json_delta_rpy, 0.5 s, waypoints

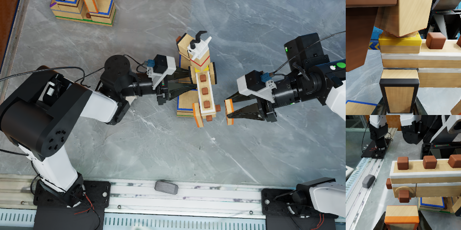R 198 -91 189, -15 88 -46, 99 15 -4, 32. L 285 2 147, 14 -99 0, -99 -14 -1, 31. Camera -30 42 792, 32 0 -95, 4 -100 1

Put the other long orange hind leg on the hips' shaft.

{"right": {"position": {"x": 2.7, "y": 8.1, "z": 0.8}, "rotation": {"roll": 0.1, "pitch": -0.9, "yaw": -0.7}, "grip": 0.00}, "left": {"position": {"x": -0.1, "y": 0.1, "z": 0.0}, "rotation": {"roll": 0.2, "pitch": 0.4, "yaw": 0.0}, "grip": 0.00}}
